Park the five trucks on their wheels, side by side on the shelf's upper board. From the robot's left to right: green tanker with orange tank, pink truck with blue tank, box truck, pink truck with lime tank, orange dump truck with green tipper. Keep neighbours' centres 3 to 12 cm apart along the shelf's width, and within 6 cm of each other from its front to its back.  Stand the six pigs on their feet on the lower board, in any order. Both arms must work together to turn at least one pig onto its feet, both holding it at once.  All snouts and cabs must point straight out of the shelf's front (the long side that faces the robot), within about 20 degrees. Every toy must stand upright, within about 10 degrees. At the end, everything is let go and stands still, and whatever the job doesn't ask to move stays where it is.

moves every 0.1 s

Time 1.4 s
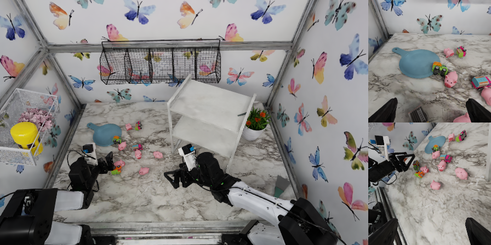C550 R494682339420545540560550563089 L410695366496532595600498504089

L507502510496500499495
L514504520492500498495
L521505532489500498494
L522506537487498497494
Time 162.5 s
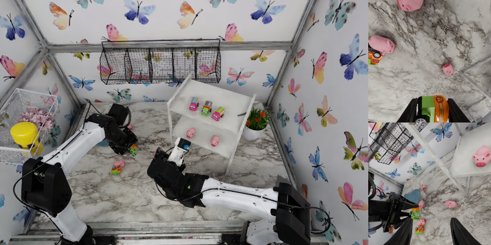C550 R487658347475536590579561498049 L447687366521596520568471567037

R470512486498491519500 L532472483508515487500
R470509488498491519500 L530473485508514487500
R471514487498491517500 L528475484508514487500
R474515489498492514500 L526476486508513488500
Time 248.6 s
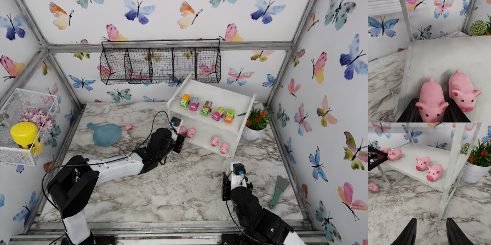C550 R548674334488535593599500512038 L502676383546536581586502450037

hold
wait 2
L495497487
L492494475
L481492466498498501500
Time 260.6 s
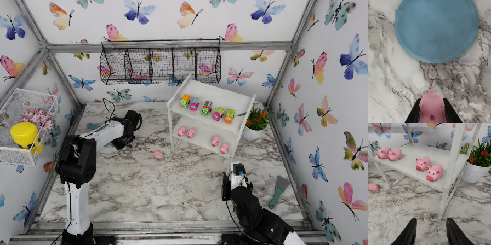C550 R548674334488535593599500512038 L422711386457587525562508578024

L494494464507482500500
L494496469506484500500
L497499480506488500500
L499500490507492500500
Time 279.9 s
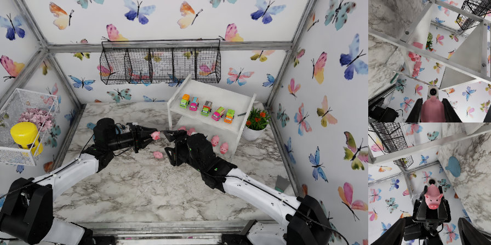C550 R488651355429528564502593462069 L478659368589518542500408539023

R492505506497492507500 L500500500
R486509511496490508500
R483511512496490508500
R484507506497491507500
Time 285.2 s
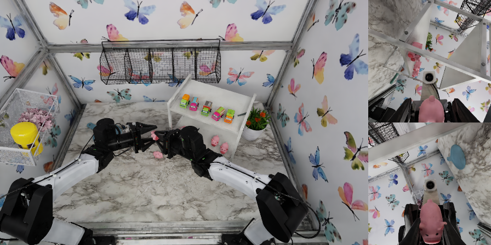C550 R478657363420524555498591458026 L478659368589518543500408538052

R505497492503499499500 L488498495
R511494483506498497500 L476496491
R514492471512495493500 L472493482506502501500
R514492463517493490500 L473488476514504502500
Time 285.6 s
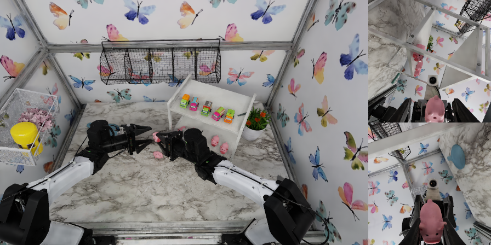C550 R481654358419522555501594465026 L471660366588519544500408538052

R511494461520492488500 L491488472521507504500
R509499462521492486500 L504491473524508505500
R509503464522493485500 L510492477527508505500
R509503465523493484500 L512491480530508505500
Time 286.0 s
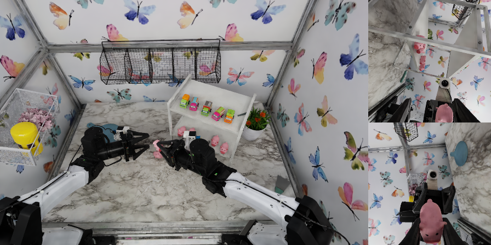C550 R483650346416519551514598487026 L471660358589516542507403522052

R509503467523494484500 L510488482532507504500
R509503468523494485500 L510485483533506504500
R509504469523494485500 L509484483534506504500
R509506470523494484500 L509484483534505504500
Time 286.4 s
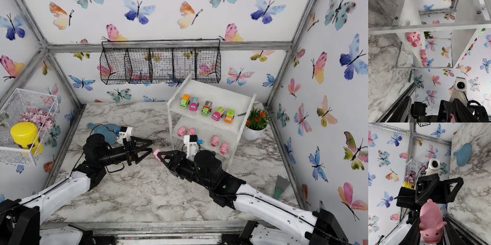C550 R485647335414516549525596512026 L475660353592511538513401497052

R509506472524495485500 L509485484534505504500
R509506473524495485500 L509486484534505504500
R509508474524495485500 L509486484534505504500
R509507476524496485500 L508486484534504504500
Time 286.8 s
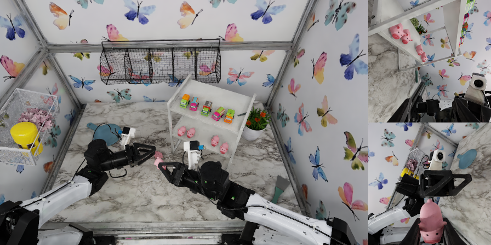C550 R488645325412514546533586538026 L478659348594507534518406470052

R509508478524496485500 L508486483534504504500
R509509479524496485500 L508486483534504503500
R508509481525496485500 L508487484533504503500
R508510482524496485500 L508488485532504503500
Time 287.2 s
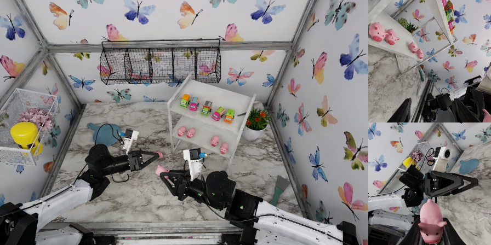C550 R490644317411512544539570560026 L482658342596503529519418446052

R506511489518498488500 L505488489526503502500
R505511491516498489500 L504488489525502502500
R504512492515498489500 L504490489523502502500
R504512491515498490500 L505491488522502502500
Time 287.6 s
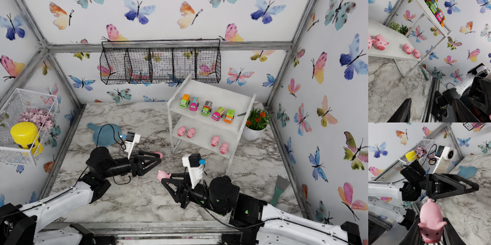C550 R491644314410511543542556571026 L484657339597502526520429432052

R503511493510499492500 L503491492517501501500
R503510495509499493500 L502492494516501500500
R503510496509499493500 L502492494516501500500
R503509495511498493500 L503492492517502501500
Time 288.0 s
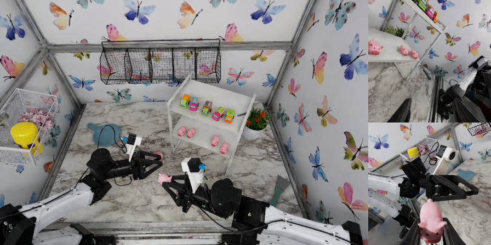C550 R492644311410511542543544579026 L485657337597501523519440422052

R503509493511498493500 L503492491517502501500
R502510495508498494500 L502492493514501500500
R501511497505499496500 L500493495511501500500
R501511500502500497500 L499494498507500499500
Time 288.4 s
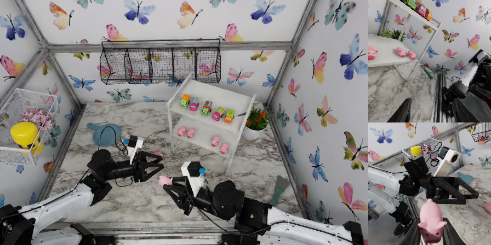C550 R493644310410511542542535584026 L487656335598501521519448417052

R500511500 L499494499506500499500
R500508500 L499493499505499499500
R500508500 L499494499505499499500
R500508500 L499494499504500499500
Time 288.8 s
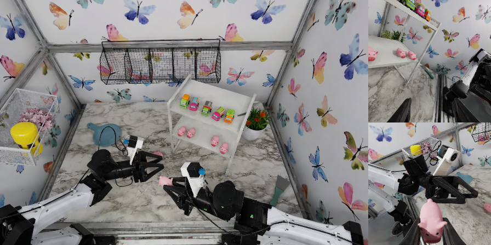C550 R493644310410511542543534584026 L487656335598501521519449416052

R500508500 L499494499504500499500
R500508500 L499494499503500498500
R500508500 L499494499503500498500
R500506500 L499494499503499498500
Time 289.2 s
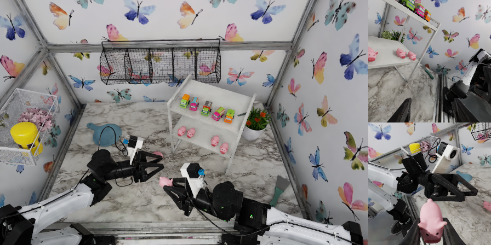C550 R493646310410512542543533584026 L487656335598500521519450416052

R500502500 L498494499503499499500
L499495499503500499500
L499494499503500499500
L499494499503500499500
L499495500503500499500
L499495500503500499500
L499494500503499499500
L499494500503499499500
L499495500503499499500
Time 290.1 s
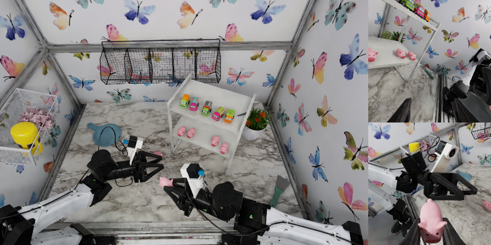C550 R493646310410512542543534584026 L487656335598500521519450415052

L499495499503500499500
L499495499503500499500
L499494499503500499500
L499494499503500499500
L499495499503500499500
L499495500503500499500
R502500496507498497500 L502494494510501500500
R503500493515497494500 L505494489518503502500
R505500491521496491500 L508494484524504503500
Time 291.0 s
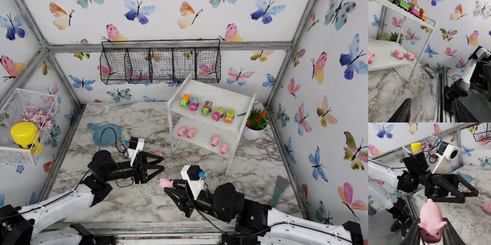C550 R494646308409511541542528586026 L488656333598500519517457412052

R505501492525495489500 L508494483527504504500
R506502496527496488500 L508495483528504504500
R506505498528495487500 L508497484528504504500
R506507499529495486500 L507497486526503504500
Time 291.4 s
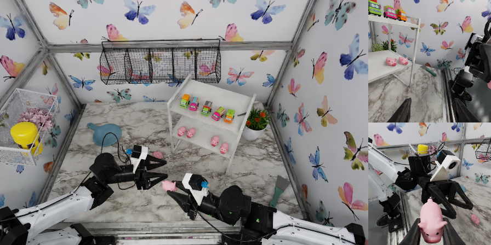C550 R496644306408506539540504592026 L491655327599501513513480403052

R504508499529494486500 L506497488525502504500
R504508499529494486500 L503496493518501502500
R504507499529493487500 L501495497512500501500
R504507500529493487500 L500495501507499500500
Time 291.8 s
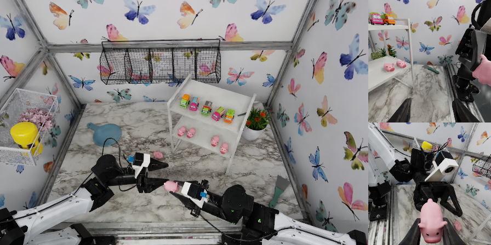C550 R498645307408506538536479591026 L493655324599502510510495401052

R504506501529493488500 L500495501504499500500
R503505501529492489500 L500494501503499499500
R502505502529492489500 L500493500503500499500
R502503503529492490500 L500493500503500499500
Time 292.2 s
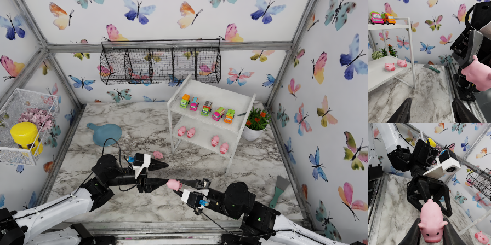C550 R500648310407506537529450581026 L493656325599503511511496401052

R502502503529491490500 L500493500503500499500
R502502504530491491500 L499493500
R501503505530491491500 L500492500503500499500
R500505505530490491500 L500492501
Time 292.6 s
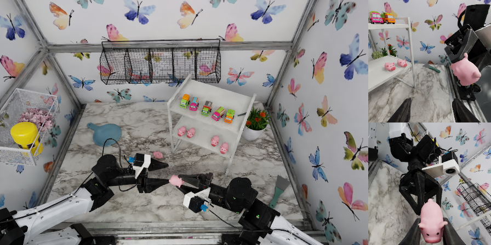C550 R501649314406503535522427565026 L493656325599503511511497401052

R499506506529490491500 L500492501503500498500
R500505507530491491500 L499491501503499498500
R500504507530491491500 L499491501503499498500
R501504508530491492500 L499491501503499498500
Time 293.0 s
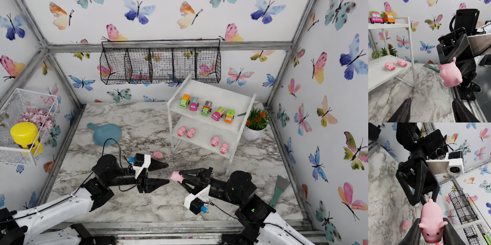C550 R502651319405502532513411544026 L493656325599503511511497401052

R501504509529491492500 L500491501502500498500
R500504504522492494500 L500491500503500498500
R499502502521492495500 L500492500502500498500
R500501501519493496500 L500491501502500498500
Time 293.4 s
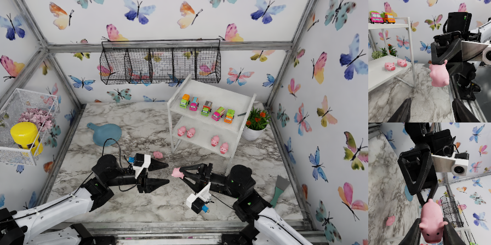C550 R503652322404501529507404527026 L493656325599503511511497401052

R501503504518494496500 L500492501502500498500
R501505504514496496500 L500491501502500498500
R501505504513496496500 L500491501502499498500
R501504504513496496500 L500492501502499498500
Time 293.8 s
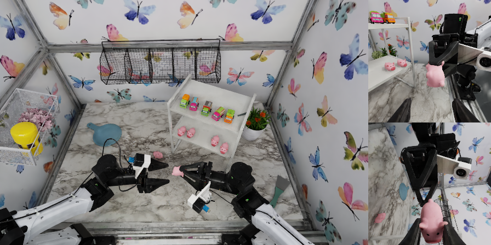C550 R503652324403500526503401512026 L493656325599503511511497401052

R502505506513496496500 L500492501502500498500
R501505504510497497500 L500492500502500498500
R500503501506497498500 L500492500
R500502498504498499500 L500492501502500498500
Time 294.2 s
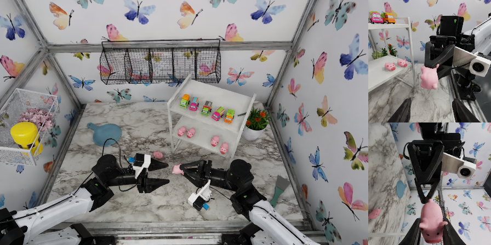C550 R503654326403500524501400503026 L493656325599503511511497401052

R501503498 L500492501
R501503499 L500492500502500498500
R501504499 L500492501502500498500
R501503499 L500492501502499498500
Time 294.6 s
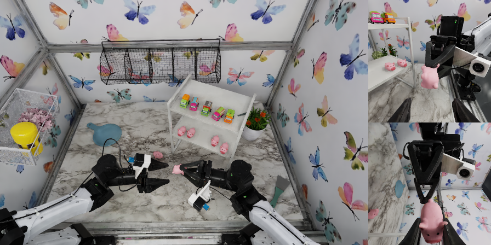C550 R503653326403499524501400501026 L493656325599503511511497401052

R501503499 L500492501502499498500
R501504499 L500492501502500498500
R501504499 L500492500502500498500
R500504499 L500492500502500498500
R501504499 L500492501502500498500
R501504499 L500492500
R501504500 L500492500502500498500
R500504499 L500492501502500498500
R501504499 L500492501502500498500
R501504499 L500492501502500498500
R501504500 L500492501502499498500
R500504499 L500492501502499498500
R501504499 L500492501
R501504500 L500492500
R501504500 L500492500
R500504499 L500492500
R501504499 L500493500
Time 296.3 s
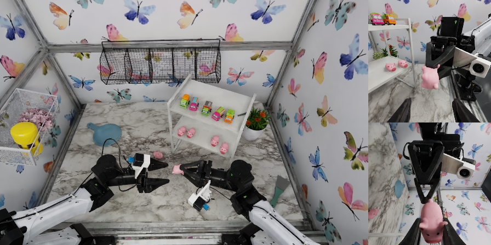C550 R503653326403499524501400501026 L493655325599503511512497401052

R501504500 L500494500
R501504500 L500494500
R500504499 L508493501
R501504499 L515492502
R501504500 L518492504
R501504500 L517494506
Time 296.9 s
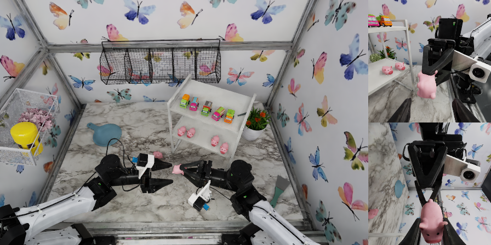C550 R503653326403499524501400501026 L496655324599503510510498401052

R500504499 L514495507
R501504499 L513495505
R501504500 L512494505
R501504500 L508495505
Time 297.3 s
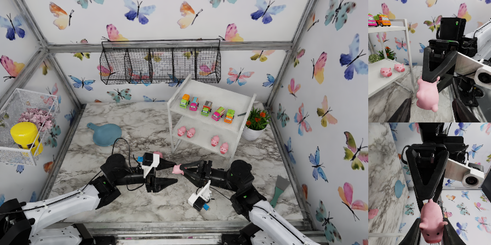C550 R503653326403499524501400501026 L500655325599503511511498401052

R500504499 L508495505
R500504499 L509495504
R501504500 L511495504
R501504500 L508495504
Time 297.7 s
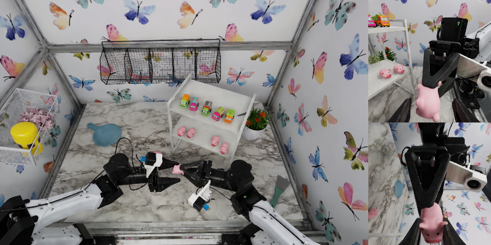C550 R503653326403499524501400501026 L502655325599503511511498401052

R501504500 L505496504
R501504500 L503496503
R501504500 L503495502
R501504500 L503496502
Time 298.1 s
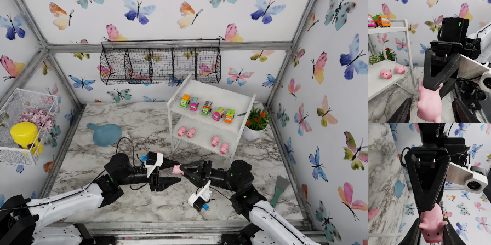C550 R503653326403499524501400501026 L502655326599503511512498401052

R500504499 L503496502
R500504499 L503496502
R501504500 L503496502
R501504500 L503496502
R501504500 L503496502
R501504500 L503496502
R501504500 L502497502
R500504500 L501498501
R501504500
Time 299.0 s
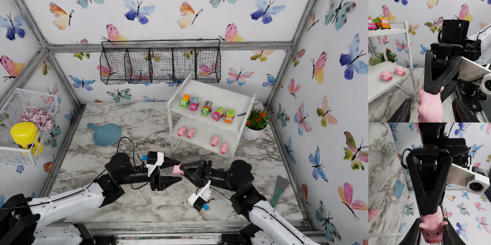C550 R503653326403499524502400500026 L503654326599502512512499401052

R501504500
R501504500
R501504500
R501504500
R500504500
R500504500
R500504500
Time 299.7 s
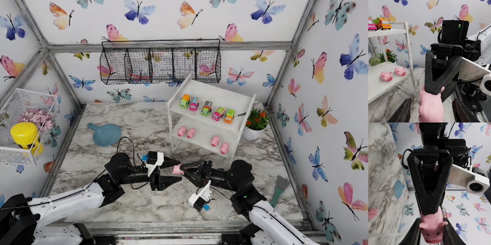C550 R503653325403499524501400500026 L503653326599502512512499401052

R500504500
R500504500
R500504500
R500504500
R500504500 L500500501500500500465
R500504500 L500500501500500500465
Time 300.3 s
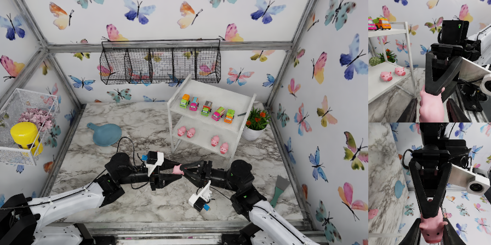C550 R503654325403499523501400500026 L503654326599502512512499401029

R500503501 L500500500500501500480
R500503501
R500502500
hold
L500499499501501500506
L500499498
L500499498
L500499498
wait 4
L500498499
L500498499
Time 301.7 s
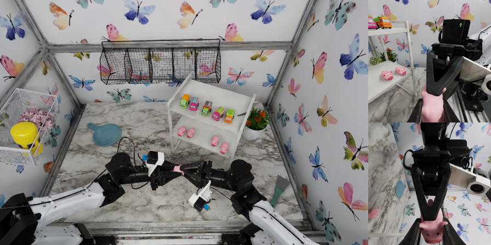C550 R503654325403500523500400501026 L503654326599502512512499401020

L500498499
L500498498
L500498499
L500498499
L500498499
L500497499
L500498499
L500497499
L500497499
L500498499
L500498499
L500497499
L500497499
L500497499
L500498499
R499500500494501500500 L499499501494501500500
R499500499487502501500 L499500502487502501500
R499500499480504501500 L499501502480504501500
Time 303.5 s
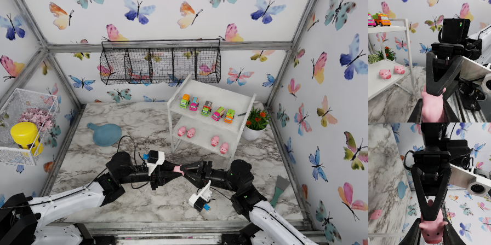C550 R503654325403501524500400506026 L503654326599504510510494401020

R499500500475505502500 L499500502475504502500
R499501500471505502500 L499501502471504502500
R499502501469505502500 L499502503470503502500
R500502501468505502500 L499503503469503502500
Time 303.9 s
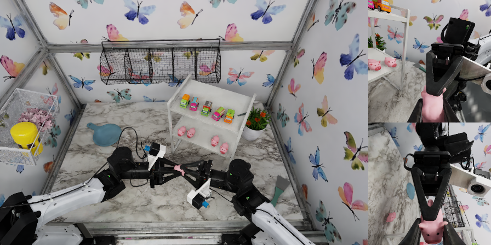C550 R503654325404505528502403526026 L503654326600506504506474404020

R500502501468505502500 L499503503468503503500
R500502500468506503500 L499503502468504503500
R499502499468506503500 L499503502468504503500
R499503499468506503500 L499503502468504503500
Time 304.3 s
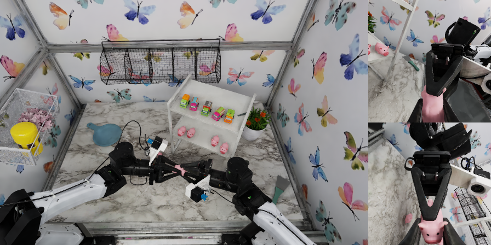C550 R503654325406513531506416554026 L503655327600508496502446416020

R500502500468506503500 L499503502468503503500
R500500500469505503500 L499502503468503503500
R500499499469505503500 L499502503468503503500
R499499499469506503500 L498502503468503504500
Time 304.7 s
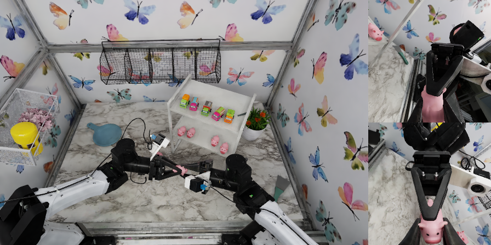C550 R504654325407519531510432573026 L504655327599508490499427432020

R499499499469506503500 L498503503468503504500
R500499500469506503500 L498503503468503504500
R500500500469505503500 L499503503468502504500
R501499501470506503500 L499503503468502503500
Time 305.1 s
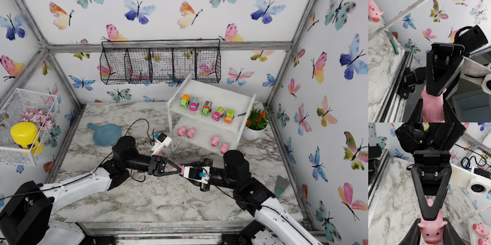C550 R503654325408527529516459590026 L504655326598507482499409458020

R501499500470505503500 L499503503468503503500
R500499500470505503500 L500503503469503503500
R500498499470505503500 L499502503469503504500
R500497499473505503500 L499501503472502503500
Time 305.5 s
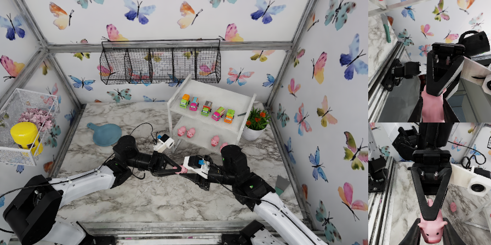C550 R503655326409533525521485597026 L504656326597503477499401485020

R500497498476504503500 L499501502474502503500
R500497498483503503500 L500502502481501502500
R500497498489502502500 L499502503488499502500
R499497499494501502500 L499502503493498501500
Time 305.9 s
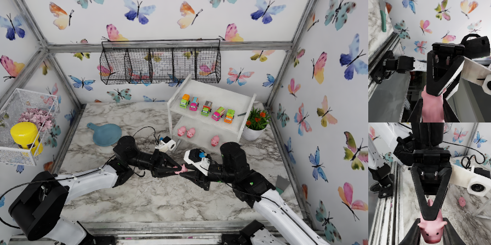C550 R504654326409536523525500597026 L504656326596500473500400500020

R499497499497500501500 L499502503495497501500
R499498500 L499502504496497501500
R499498500 L499502504497497501500
R499498500 L499502504497497501500
R499497500 L499502504497497501500
R499497500 L499503504497497501500
R499497500 L499502504497497501500
R499497500 L499503504497497501500
R499497500 L499502504497497501500
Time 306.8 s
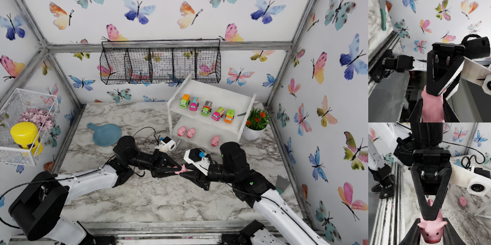C550 R504654325409536522525502597026 L504656326596500473501400502020

R499497500 L499502504497497500500
R500497500 L499503504498497500500
R500498500 L499503503498497500500
R500499499 L500503503498497501500
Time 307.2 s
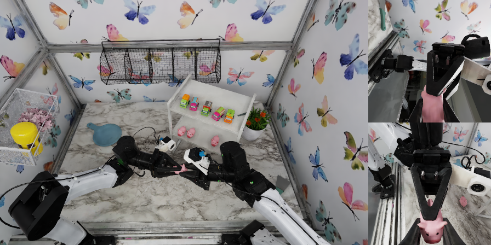C550 R503654325409536522525502597026 L504655326596500473501400503020

L500504504498497501500
L499504504498497501500
L500504504498497501500
L500504504498497501500
L499504504498497501500
L499504504498497501500
L500504504498497501500
L500504504498497501500
L500504504498497501500
L500504504498497501520
L500504504498497501520
L500504503498497501513
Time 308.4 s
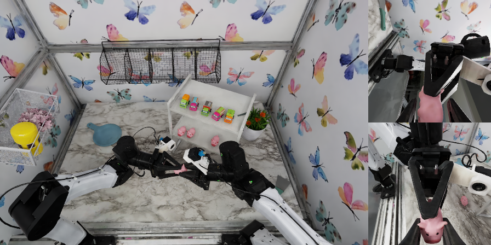C550 R503655326410537521524503597026 L504655326596500473501400503039

L499504503498497501500
L499504502
L499504501
R500498500 L499504501
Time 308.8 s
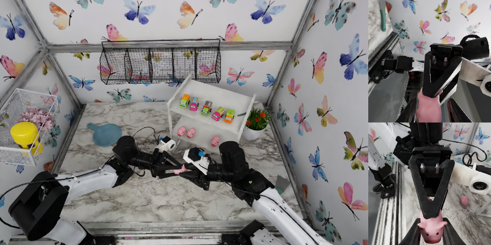C550 R503655326410537521524504597026 L504655327597500474500400503039

R500497500 L499504501
R510494499501503501500 L486505505498498502500
R520492499501505501500 L474505508497498502500
R521494502500512501500 L463510514494495507500
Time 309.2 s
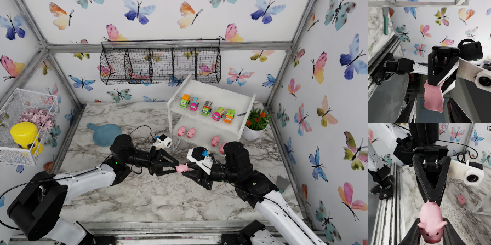C550 R507653326410535526529503596026 L500656330598500478501400504039

R516500504499517500500 L460514513491494511500
R508505504498513499500 L472513504492497510500
R507508512498518498500 L477518504489496513500
R508506519499523499500 L479522508487494516500
